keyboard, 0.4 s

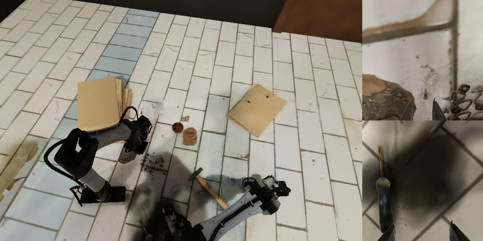R -16 867 22, -29 93 24, 86 14 49, 53. L -205 964 383, -1 100 -1, 93 0 -36, 18. Camera 991, 1 86 51, 100 -1 0

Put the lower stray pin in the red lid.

R> a44 f53 s40 k1 q2 j1 x1 L> s1 x1
